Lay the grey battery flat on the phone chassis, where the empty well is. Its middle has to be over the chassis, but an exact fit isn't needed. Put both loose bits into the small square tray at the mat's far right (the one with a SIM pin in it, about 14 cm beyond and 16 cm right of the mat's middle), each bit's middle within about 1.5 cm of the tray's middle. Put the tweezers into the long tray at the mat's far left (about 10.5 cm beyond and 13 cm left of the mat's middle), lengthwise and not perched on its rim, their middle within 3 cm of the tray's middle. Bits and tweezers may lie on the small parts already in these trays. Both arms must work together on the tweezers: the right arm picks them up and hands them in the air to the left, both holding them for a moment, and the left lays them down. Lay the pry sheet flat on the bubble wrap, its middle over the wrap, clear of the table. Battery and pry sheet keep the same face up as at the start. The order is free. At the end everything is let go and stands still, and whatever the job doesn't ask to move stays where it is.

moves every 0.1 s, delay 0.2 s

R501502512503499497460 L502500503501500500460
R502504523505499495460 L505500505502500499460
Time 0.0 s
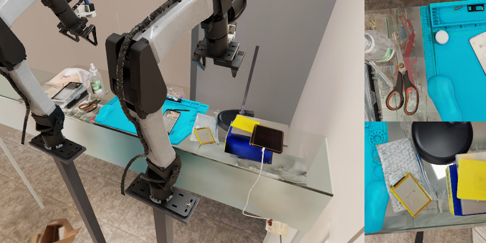C537 R530572411520589541589501455084 L407571475521588542589500455084

R493518532500492494460 L508502507503500499460
R484527535496487494464 L512505508503500498471
R480535536490479492474 L515508508502499498481
R481540535485473491491 L517508509502498497495
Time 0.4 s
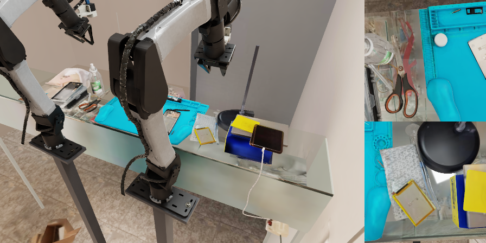C537 R526578419519589542593497463028 L409573475522588543589500454031

R485539534483466489500 L520509509502497496500
R486537532482461488500 L522512510501497495500
R486534529483457488500 L525515510500496494500
R485531528483454489500 L526516511499495494500
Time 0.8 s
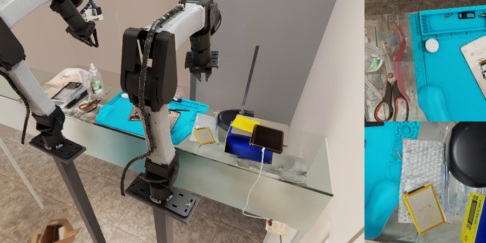C537 R518593431513594531599486501019 L416577477525587542589497454026

R485528528484451490500 L528518511498495493500
R485525529485450491500 L528519511497494493500
R484525528486449493500 L527519510497494493500
R483526527485448495500 L526519509497495493500
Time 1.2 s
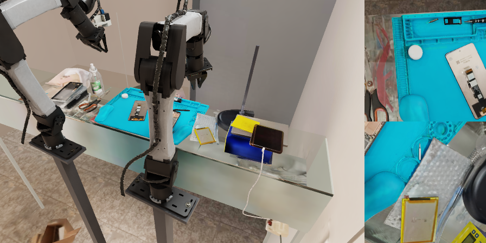C537 R513602440510597520589482543019 L423582478527587540590492457026

R482528527485448497500 L524518507497496494500
R480531527485448499500 L523516506497496495500
R478534528486450500500 L521514505497497496500
R476536530487452501500 L519513504498497496500
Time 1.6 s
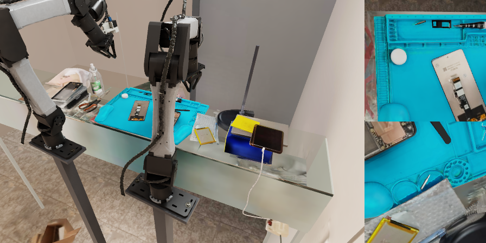C537 R509612452506599513557486581019 L430589479530588537591486460026

R475535531490461502500 L515512503498498497500
R475535530491468503500 L512512502
R479528521493479503500 L510509502499499499500
R483522513494486503500 L508509501
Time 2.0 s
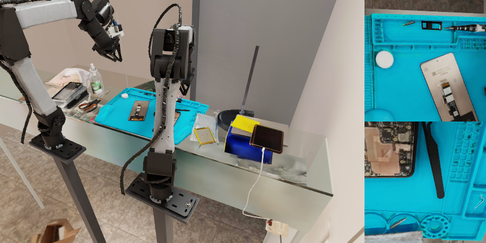C537 R503624465504600507520492598019 L434592480531588536591483462026

R488512501494492503500 L506506501
R492505496495495503500 L504505501
R493502493495497503500 L503503501
R494503491494498503500 L502503501
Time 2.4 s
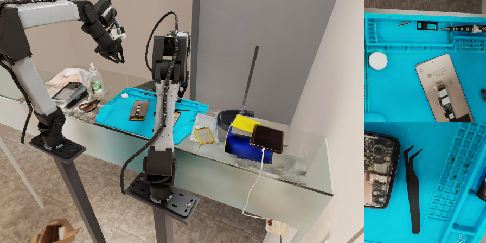C537 R500628470503600507510493599019 L436593480532588536591482463026

R494503491495498503500 L502504501
R494504491495498503500 L502504501
R495505491495499502500 L501503501
R496504493495499502500 L501502501
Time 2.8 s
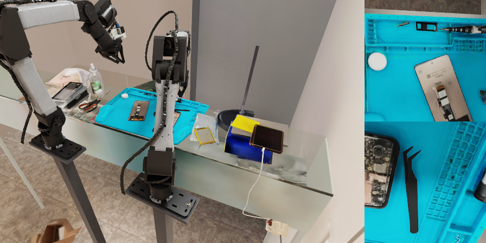C537 R499628470502600506509494599019 L436594480532588536591482463026

R497503495497500501500
R498501498
hold
hold
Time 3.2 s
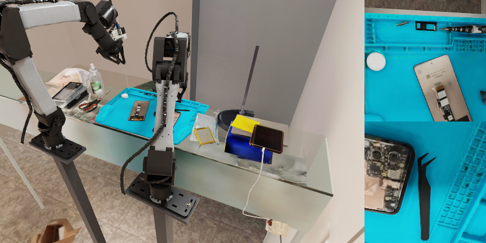C537 R498629468500600501508499600019 L437594480532588535591482463026

hold
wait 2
R501498500
R501497501
R501497502
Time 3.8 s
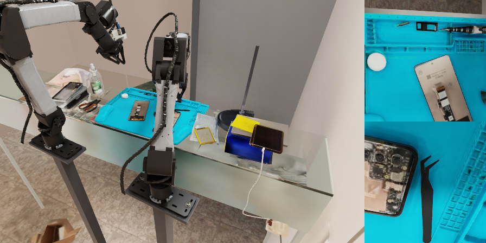C537 R498630468500600501508499600019 L436594480531588536591482463026

R501497502
R503506511505500499500
R505515520509500499500
R506526515507501499500
R506532508504501499500
R504529503501501500500
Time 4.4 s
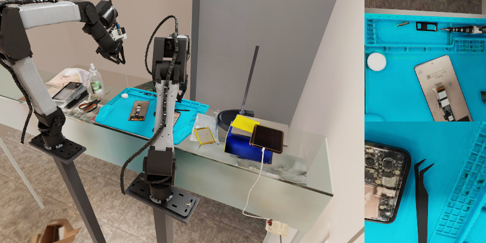C537 R498636469501600503508497600019 L436594480531588536591482463026

R503524502
R503519503501500500500
R503518501
R503513502500500500500
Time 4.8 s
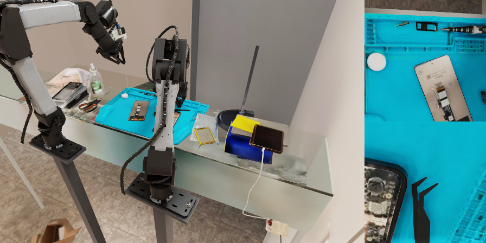C537 R498642468501600503508497600019 L436594480531588535591482463026

R502513500499500500500
R502511499
R502511499
R502510499
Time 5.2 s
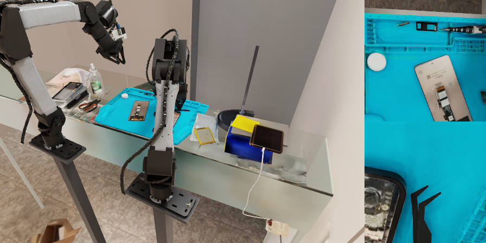C537 R498644469501600504508496600019 L436594480531588535591482463026

R502509500
R502509499
R503509499
R502509499
R502508499
R502506499
R502503499
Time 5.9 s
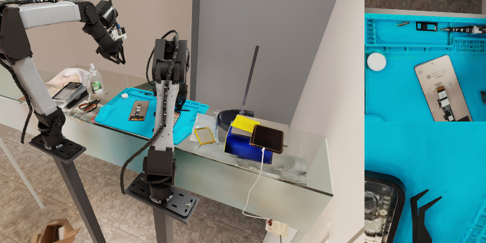C537 R498646469500600503508497600019 L436594480531588535591482463026

R502501500
hold
hold
hold
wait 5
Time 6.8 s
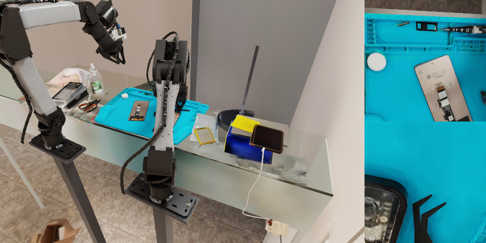C537 R498646468500600502508498600019 L436594480531588535591482463026

hold
R501501500499500499480
R501501500499500499480
R500501500500500500488
R499501499499500500488
R499501499499500500488
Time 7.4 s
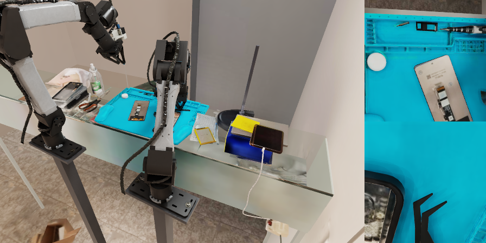C537 R499646469500600503508497600012 L436594480531588535591482463026

R499492499 L503500501
R499483499 L507499502502500498500
R496472499501509504490 L513501502502500496500
R493461500503518508490 L517502502503499494500
R488460502504531514490 L521506500502499490500
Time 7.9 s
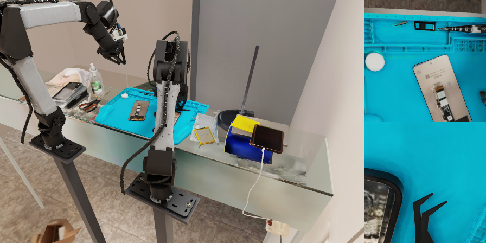C537 R499645469501600501509499600012 L438594480532588536591482462026

R484459504505541519490 L523510497500499488500
R480459506505547523490 L525511493497500483500
R477456507505550525490 L528508490496501479500
R474455508503551526490 L529506487495502476500
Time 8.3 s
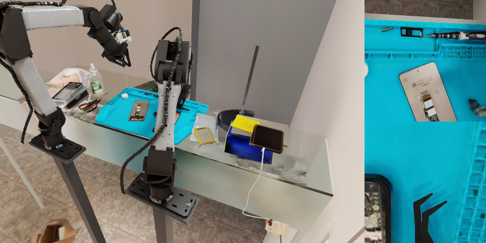C537 R498642468490599501540503592012 L444599480538585536590476463026

R473456509502551528490 L530504485494502474500
R472459511499550529490 L531502485493503473500
R473460512497549530490 L531501485493504472500
R473459514495548531490 L531501484493504473500
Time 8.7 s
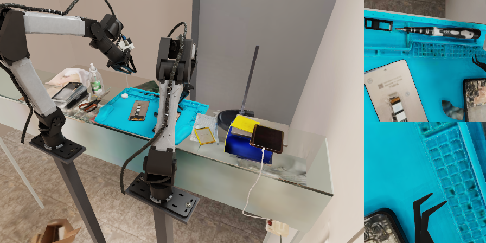C537 R493638469471596507576518562012 L450605475553579529584457466026

R472457513494547532490 L530500484493504475500
R471454514492546532490 L527500483494503479500
R470451515491544533490 L524501483494503483500
R470450516491539531490 L519503483494502487500
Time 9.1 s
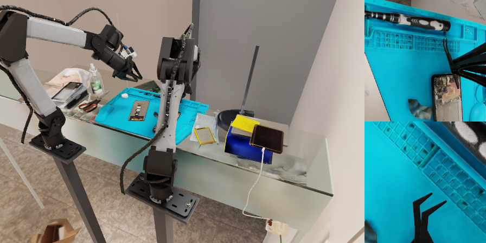C537 R487636470454588513588544518012 L457610471568570522573439471026

R471450515492534529490 L516504485495502491500
R474451514495525523490 L512504487496502494500
R475451513499518517490 L509505489496501496500
R480455511503510512490 L505504493497501497500
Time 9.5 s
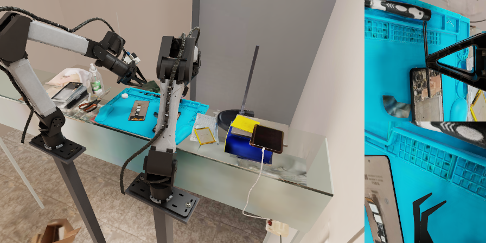C537 R481631472440577520574564476012 L462612466573566518568432473026

R485459509506506508490 L503504495498501497500
R486463507507502506490 L501504496498501498500
R488465506508500504490 L501504496
R488465505509499504490 L501503495
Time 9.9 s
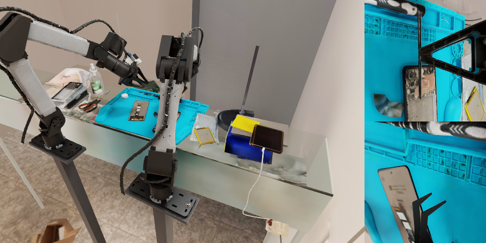C537 R480629474437575522568566468012 L463612466574565518567431474026

R488466505509499503490 L501503495
R490468505508499503490 L501503496
R494477503506499502490 L501501497
R498489502503500501490
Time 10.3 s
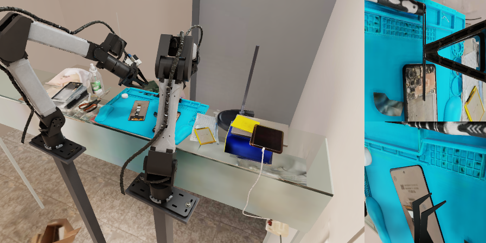C537 R477622474435572526566570473012 L463613465574565516567430475026

hold
R502502501
R502502500
R502502500
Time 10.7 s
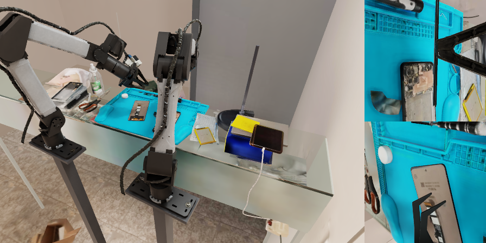C537 R477620475435571527566571474012 L463613465575564516566429475026

R502502500
R501502500
R501502500
R501502500
R501502500
R501502500
R501502500 L509499505503500498500
R501502500 L518498509505500496500
R500502500 L524506510504500497500
L525512510503499499500
R501502500 L521511511502498500500
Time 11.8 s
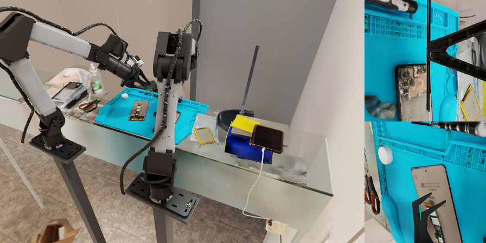C537 R477620475435571527566571474012 L468616465576563514564428473026

R501502500 L518506511503498500500
R501502500 L515500512503497499500
R500502500 L513497513504497499500
L510494512504497499500
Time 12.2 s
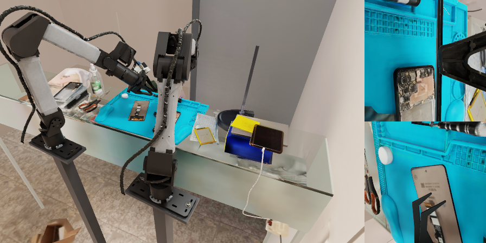C537 R477620475435571527566571474012 L472621464575565512566429474026

L507493511504497499500
L505491511503497499500
L505491511503498499500
L504492510503498499500
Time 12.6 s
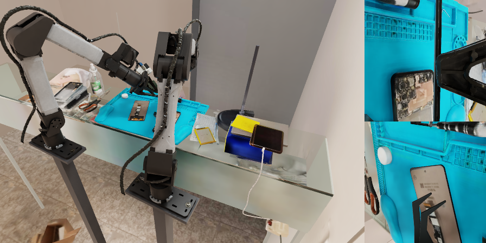C537 R477620475435571527566570474012 L473622465575565513566429474026

L504493509503498499500
L502495507
L501497506
L501498504
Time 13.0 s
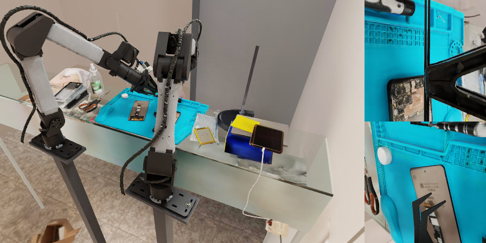C537 R477620475435571527566570474012 L474620466575564515565429473026

L500499502
hold
L500500500500500500494
L500500500500500500494
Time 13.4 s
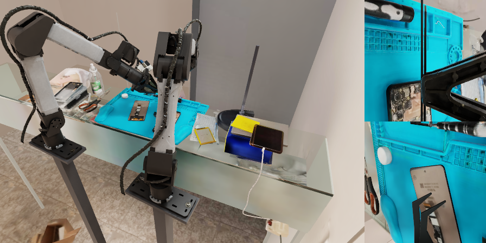C537 R477620475435571527566570474012 L474620467575564516565430473025

L500500500500500500488
L500500500500500500488
L500500500500500500491
L500500500500500500494
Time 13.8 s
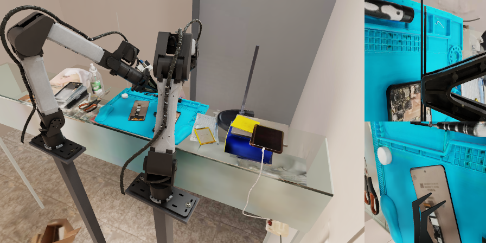C537 R477620475435571527566570474012 L474620467575564516565430473009

L500500500500500500495
hold
hold
hold
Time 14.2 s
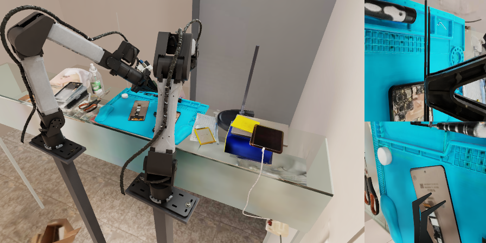C537 R477620475435571527566570474012 L474620467575564517566430473002

hold
L500499499500500500504
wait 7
R500501499500500500514
R500500499500500500512
R500501499500500500510
hold
hold
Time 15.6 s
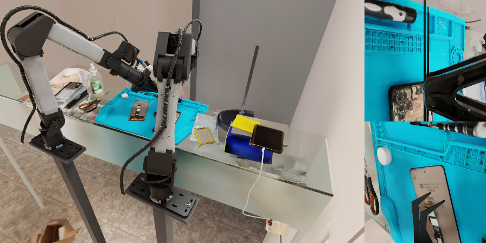C537 R477620475435571527566570474024 L474620467575564517566430473002

hold
R502497499
R504494498
R509488496 L492509502496499504500
R513483494 L484519503491497509500
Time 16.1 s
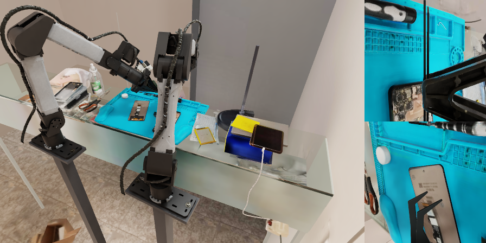C537 R477620475435571527566570474024 L474620467575564517566430473002

R520480491502497496500 L479523513487488514500
R525478490503495491500 L475526523485479518500
R526485486503491484500 L474528529484469521500
R526492482503487479500 L471529530484462523500
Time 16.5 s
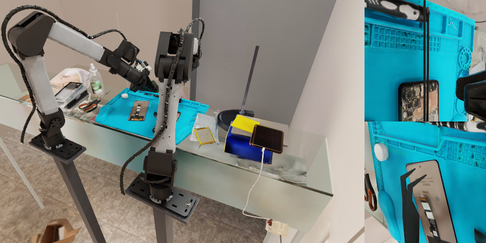C537 R481618473436572526568569475024 L471622471569570517573433483002

R526499480502485476500 L471529530486455523500
R527501479501483474500 L470527530489451522500
R529502480501483474500 L471527529493448520500
R529501481501482474500 L472525527497448518500
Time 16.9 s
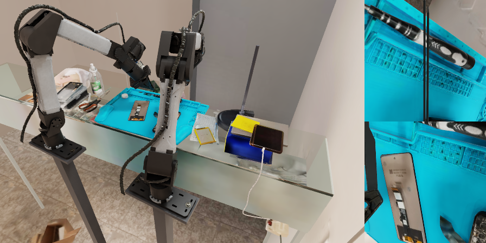C537 R489619469451585519585552488024 L466625483543584533582448525002

R529502480500481474500 L473524526501449515500
R529502480500481474500 L472523524504451513500
R529502479499480475500 L473522522507454511500
R529502478498480476500 L475521520509458509500
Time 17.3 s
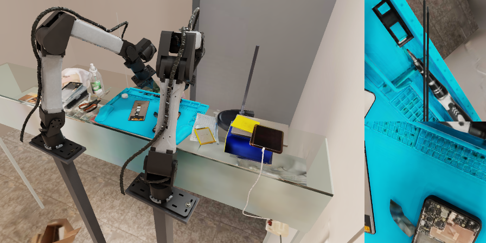C537 R497624464469594511595531503024 L463629491516586548567455559002

R530500477498481477500 L480520519510463506500
R530498478497482478500 L484519518512467504500
R529496480498484481500 L485524512509476505500
R528494483500486483500 L485529506506483506500
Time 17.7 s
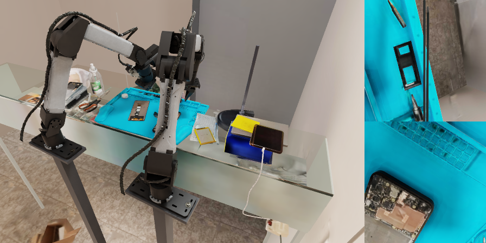C537 R503629458485599503597515518024 L462632497498582558547450573002

R525493485500489487500 L485530501503489506500
R524491487501492490500 L486529498501493507500
R522489492503495493500 L485528495499496508500
R518488492503497495500 L484528493497498509500
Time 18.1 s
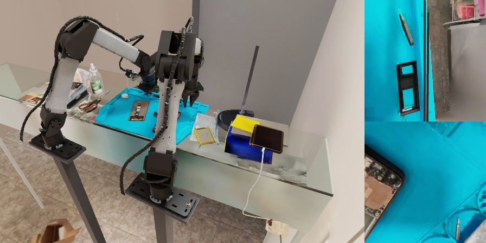C537 R510633453497600498595504530024 L461637499491578562537445575002

R512486496503498496500 L484526492497498509500
R508484498504499496500 L485522492497498509500
R505484499504500497500 L486520493497498508500
R504484498503500497500 L486520493497499508500
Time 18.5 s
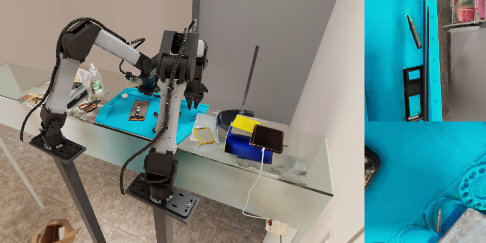C537 R513633452499600498595502532024 L460639499490578562536445575002

R504483498503500498500 L486520493497499509500
R503484498503500498500 L486520493497499509500
R503485498 L487517493497499508500
R502491497 L490511494498499506500
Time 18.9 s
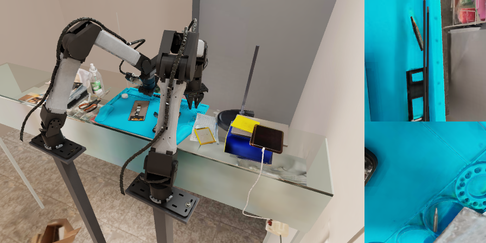C537 R513632453500600500595500532024 L459641499488578561537447576002

R501498497 L494503497499500503500
R500503497 L498500499
R499504497
R499503498
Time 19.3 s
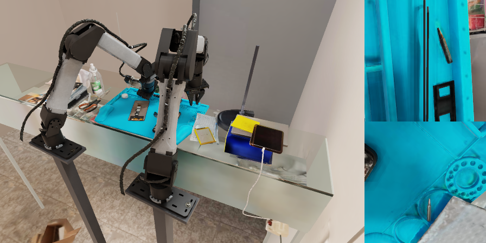C537 R514628453501600502595498532024 L457644497484579560539450577002

R499503499
R500503500
R500503500
R500503500
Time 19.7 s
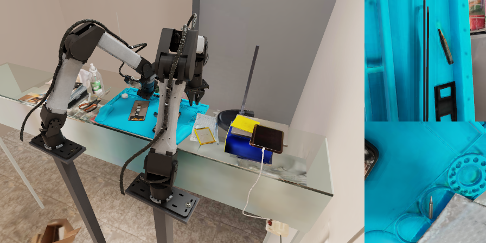C537 R514628452501600501595499532024 L457644497484579560539450577002

R500502500
R500502500
R500502500
R500502500
R500502500
R500502500
R500502500
R500502500 L500499500500500500514
R500502500 L500499500500500500512
L500499500500500500508
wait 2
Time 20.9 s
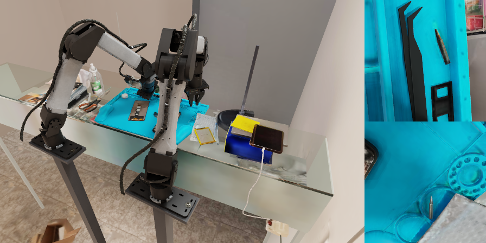C537 R514629452501600501595499532024 L457644498484578560539449577013

hold
L500490499
L500480499
L495462497497508504500
L492446495495516507500
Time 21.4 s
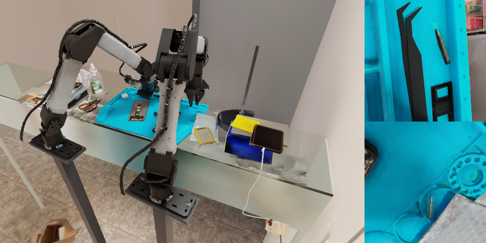C537 R514629452501600501595499532024 L457643498483578560540450577013

L486438493493528511500
L482440491491538514500
L475449489489544518500
L470461484488548521500
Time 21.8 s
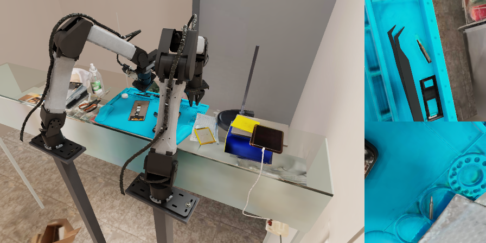C537 R514629452501600501595499532024 L454627495489580559560458569013

L470467481488551522500
L471466479489552521500
L470461479491552519500
L469459478493551517500
